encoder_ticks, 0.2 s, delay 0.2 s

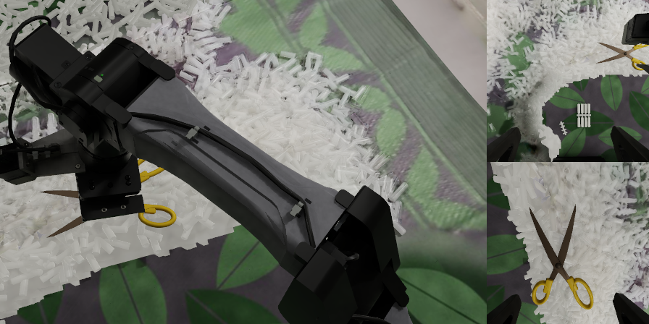R joints 37 134 139 -78 -1 -50, 410 84 159, 21 20 -96, 98 -8 20, 92. L joints 12 77 98 -85 6 11, 273 270 305, 44 -1 -90, -1 -100 0, 92. Camera 54 10 807, 44 -13 -89, -28 -96 0
2466,3577,3635,1162,2033,1482,92,2182,2926,3167,1079,2119,2173,92

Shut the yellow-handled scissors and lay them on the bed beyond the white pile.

2474,3609,3627,1180,2012,1461,92,2182,2926,3167,1079,2119,2173,92
